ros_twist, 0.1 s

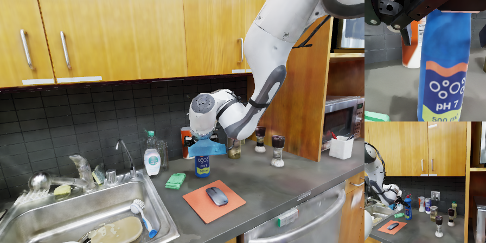R 665 206 146, 67 -31 -68, -41 -91 1, 87. Camera -21 575 441, 90 -38 -21, -40 -91 -8

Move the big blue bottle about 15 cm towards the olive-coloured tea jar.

twist: {linear: {x: 0.000, y: 0.000, z: 0.000}, angular: {x: 0.00, y: 0.00, z: 0.00}}
gripper: {position: 0.083}
